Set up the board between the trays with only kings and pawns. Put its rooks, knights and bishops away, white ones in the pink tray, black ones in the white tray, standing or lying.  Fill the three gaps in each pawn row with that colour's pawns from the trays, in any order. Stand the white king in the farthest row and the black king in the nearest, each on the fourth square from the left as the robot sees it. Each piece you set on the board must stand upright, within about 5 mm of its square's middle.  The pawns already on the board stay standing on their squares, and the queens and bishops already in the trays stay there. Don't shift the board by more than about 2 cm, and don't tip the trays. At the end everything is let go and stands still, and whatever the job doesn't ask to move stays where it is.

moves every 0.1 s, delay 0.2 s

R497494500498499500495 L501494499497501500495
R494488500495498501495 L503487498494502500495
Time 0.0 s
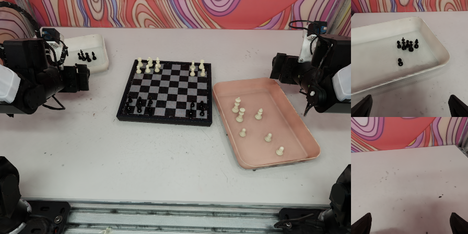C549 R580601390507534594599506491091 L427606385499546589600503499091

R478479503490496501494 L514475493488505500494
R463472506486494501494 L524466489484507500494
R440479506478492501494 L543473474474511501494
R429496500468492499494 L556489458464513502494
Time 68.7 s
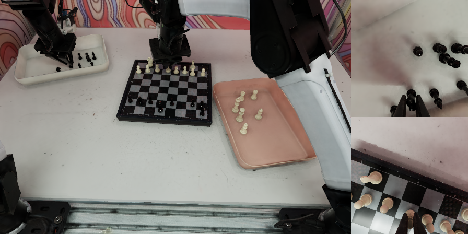C549 R494611398489592537596500527007 L416616407502597525599501490010

R497504499 L498503501
R497504499 L498503501
R497504499 L498503501
R498504499 L498502500
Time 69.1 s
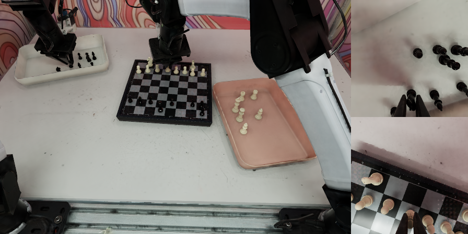C549 R493611398489592538596500527007 L416616408502597525599501489010

R499503499
hold
hold
hold
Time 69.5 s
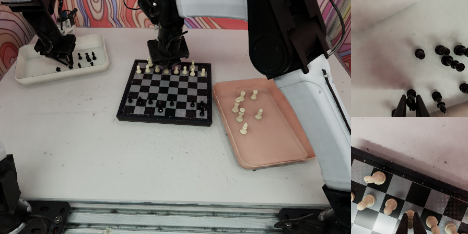C549 R493612398489592537596500528007 L415617408502597525599501489010

hold
R501501501 L501502500
R501503501 L500503500
R501503501500500500517 L500503500500500500514
R502503501500500500517 L500502501500500500513
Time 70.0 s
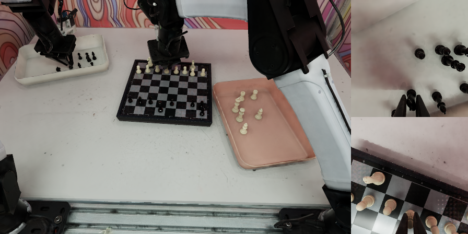C549 R493612398489592538596500527007 L415617407502597525599500489010

R502503500500500499511 L500501501500500500508
R502503500
R502502500
R502502500
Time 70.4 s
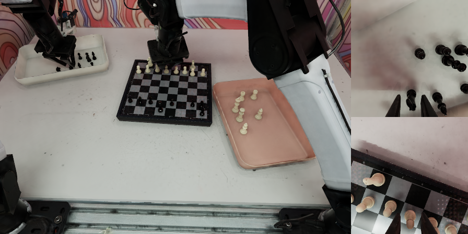C549 R493612398489592538596500527023 L415617407502597525599500489022

R501493500 L500493501
R501484500 L500485501
R501464500 L500467501
R501446500 L500451502
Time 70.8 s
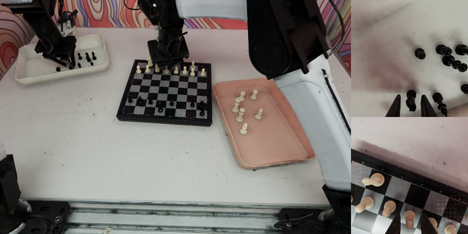C549 R493612398490592538596499527023 L415618407502597524599500489022

R500446500500497500500 L500448502
R502457497500495499500 L501452499
R498483498500482498500 L503467501499499500495
R491502500502470498500 L505476507499499500495
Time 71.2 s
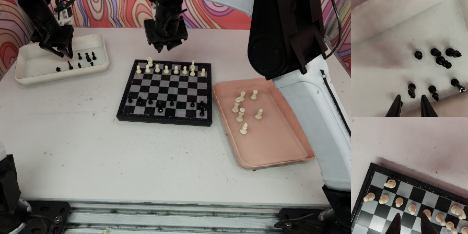C549 R490594401486589543596502528023 L415608409502597524599500489022

R479516507505454502500 L508492521498498500500
R469522514509443508500 L511514528495497500500
R467517519511445512500 L512526525492497500500
R467514519511449514500 L514526518491497500500
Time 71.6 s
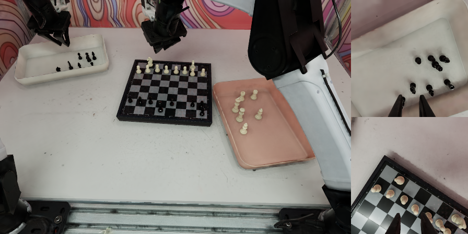C549 R487600400475590535581500558023 L415604417502596526600500490018

R472510510508462511500 L510512509494497501500
R477501504506473509500 L506500504497497502500
R482488502506483508500 L503494498498498502500
R486479503506489508500 L503493498
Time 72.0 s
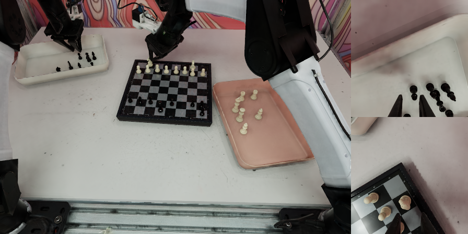C549 R483611405457587526555502584023 L418614422503598519600498491018

R489479504505493507500 L503495499
R491480503504495506500 L503495499
R493482502503496505500 L503495499
R493482502502496505500 L503495500
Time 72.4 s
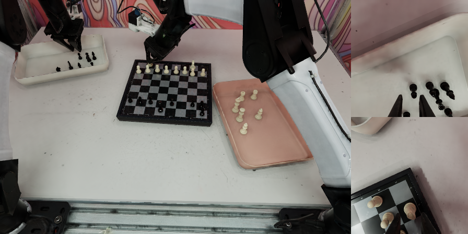C549 R481610405454585526550500587023 L418613422503598519600499492018

R494483502502497505500 L503496500
R496485502502498504500 L502497500
R500493500
R502495501
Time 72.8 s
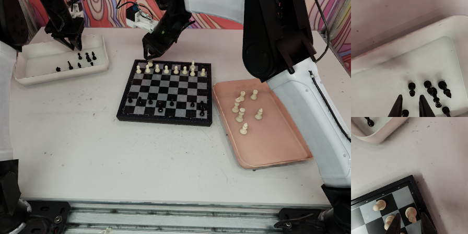C549 R478607405450582526547501588023 L419612422502598519600500492018

R502495501
R502495501
R501496500
R501496500
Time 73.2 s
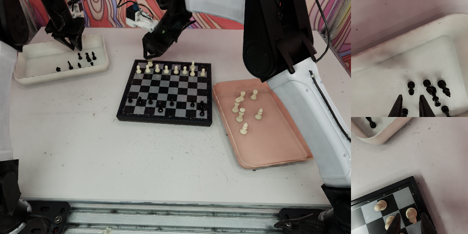C549 R479607406449582526546501589023 L419612421501598518600500492018

R501496500
R500496500
R500498500
hold
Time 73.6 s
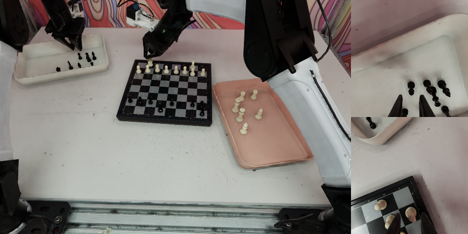C549 R479606406449582526546501589023 L419612421501598518600500492018

hold
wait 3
R501504500 L501503500
R501506501 L501506500
R501508501 L501509499
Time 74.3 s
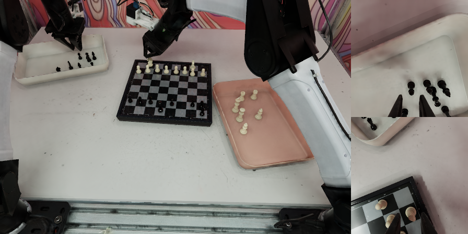C549 R479606406449582526546501589023 L419612422501598518600500492018

R500508502 L501512498
R500509502 L501513497
R500510502 L501511499
R500509503 L501509499
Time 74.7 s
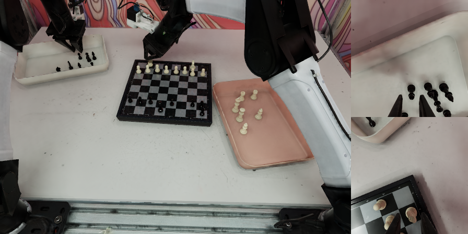C549 R479608405449582526546501589023 L419614421501598518600500492018

R500509503 L501509499
R501508502 L501507498
R501508502 L501506498
R501507501 L501504498
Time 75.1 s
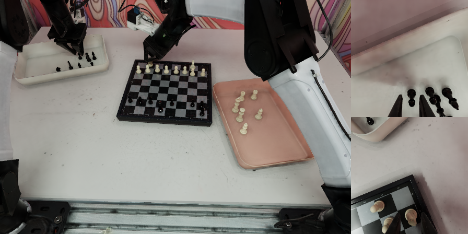C549 R479609406449582526546500589023 L419617422501598518600500492018

R501505502 L501502498
R501505502 L501502498
R501505501 L501502497
R501505501 L501501498
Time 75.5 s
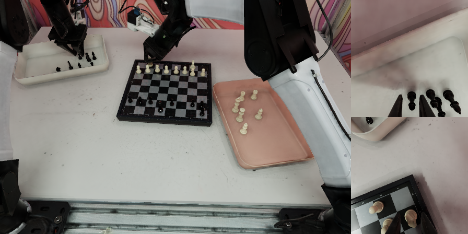C549 R479610406449582527546500589023 L419618422501598518600500492018

R501505500 L501498499
R501505500 L501495501
R501505500 L501495501
R501505500 L501496500
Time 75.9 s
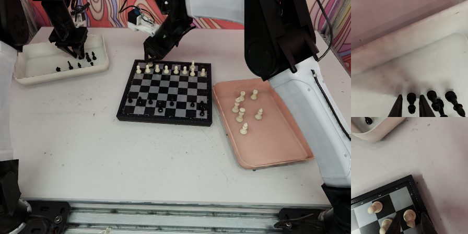C549 R479610406449581527547500588023 L419619421501598517600500492018

R501505500 L501496500
R500505499 L501496500
R500505499 L501494501
R500505499 L500494501
R500505499499500499495 L500494501501500500495
R500504499499500499495 L500495501501500500495
R500504499499500499494 L500495501501500500494
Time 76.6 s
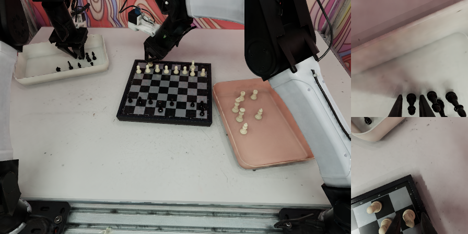C549 R479610406449581527547500588022 L419619421501599517600500492016

R500504499499500499494 L500497501501500500495
R500503499499500499494 L500499500500500500495
R500501500500500500494 L500500500500500500495
R500498500500500500495 L500501500500500500495
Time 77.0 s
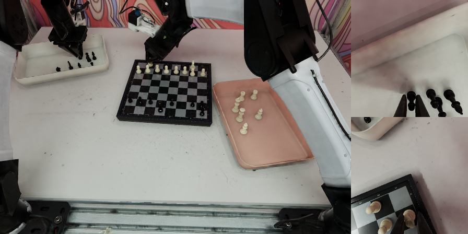C549 R479611406449582526547501588013 L419618421501598518600500492008

R499498500500500500495 L500501500500500500495
R500498500500500500495 L500501500500500500495
R499498500500500500495 L500501500500500500507
R499498500500500500495
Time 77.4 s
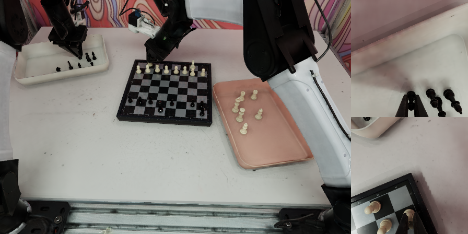C549 R479611406449582526547501588007 L419618421501598518600500492007

R499498500500500500495
R500489500500500500507 L500491500
R500480500 L500481500
R501460499501500501500 L501456499
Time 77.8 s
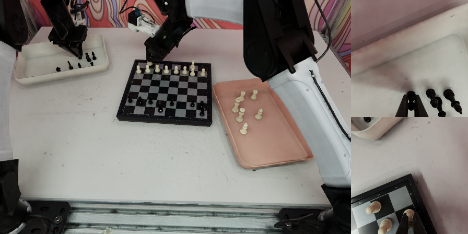C549 R479610406449582526547501588007 L419618421501598518600500492007

R502445498 L501435500502500500500
R512451489499502500500 L509433492502500500500
R521460483498504498500 L517447480499501499500
R540484467495508497500 L533476462492502499500
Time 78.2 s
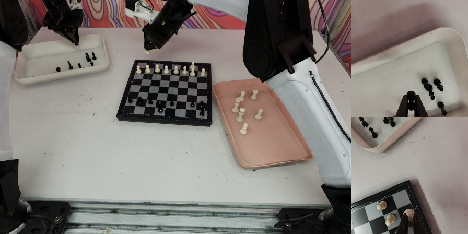C549 R478595408447579530547498588007 L419599425501596527600501493007

R550484463498511499500 L544489457491502499500
R561476460503515502500 L556499450493502500500
R561465467510517506500 L562501451497502500500
R563466467512519507500 L565502454500502501500
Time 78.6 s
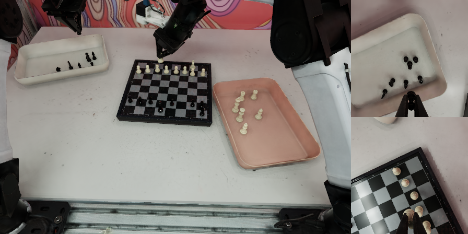C549 R494599390457588522553505585007 L432592410503598518599499489007

R564472466511519507500 L565500460504501500500
R565479464509520506500 L565501462504500500500
R566484462507520505500 L564503459503499500500
R567487460506519504500 L564504459503498500500
